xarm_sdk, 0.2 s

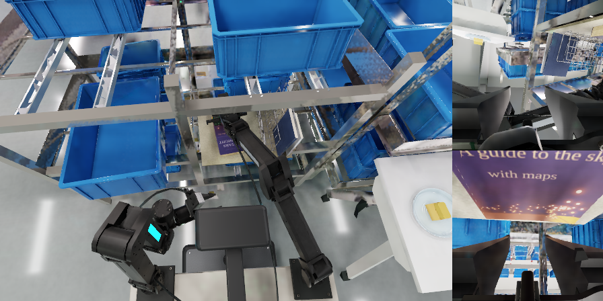R 647 -4 26, 73 13 -67, -19 98 -1, 40. L 238 45 114, 36 -92 -17, 91 39 -14, 46. Camera 71 20 979, 38 -2 -92, -5 -100 0
right.set_servo_cartesian([646.9, -4.4, 26.3, -179.3, 48.0, -168.8])
right.set_gripper_position(394)
left.set_servo_cartesian([238.4, 45.1, 114.3, -140.2, 77.0, 152.1])
left.set_gripper_position(452)

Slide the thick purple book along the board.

right.set_servo_cartesian([661.5, -0.8, 11.8, -179.4, 50.3, -168.8])
right.set_gripper_position(391)
left.set_servo_cartesian([238.3, 45.0, 114.4, -140.0, 77.0, 152.2])
left.set_gripper_position(456)
